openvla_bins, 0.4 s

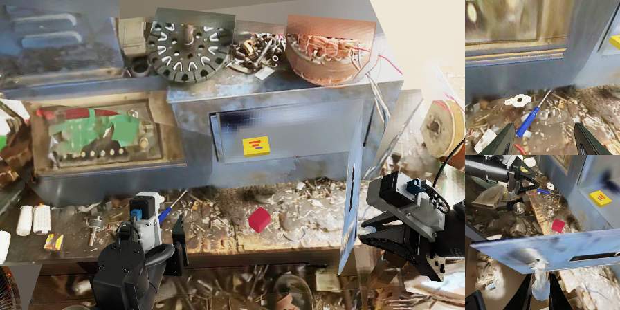R 190 107 551, -73 13 67, 33 -79 52, 18. L -122 116 695, 11 -55 83, 99 3 -11, 64. Camera 712, -8 -57 -82

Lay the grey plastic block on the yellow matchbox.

128 128 128 128 128 128 36 69 150 126 130 146 150 161
